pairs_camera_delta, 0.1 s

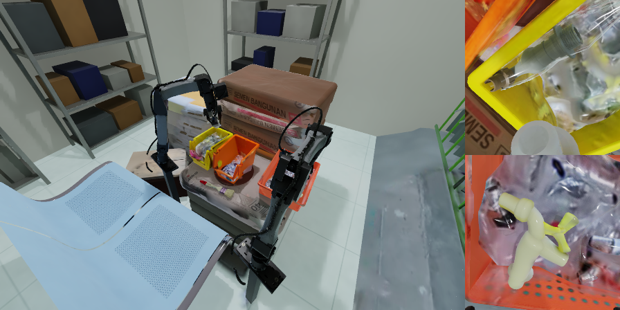R 298 86 895, -13 67 73, 35 -66 66, 81. L -92 -181 1124, 18 73 66, -97 24 1, 40. Camera 841, 0 -75 -66

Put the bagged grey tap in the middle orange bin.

R: position x=+0 y=+0 z=+0 grip=+1 | L: position x=-4 y=-4 z=-3 rotation rx=-0.1 ry=-0.9 rz=-0.6 grip=-40
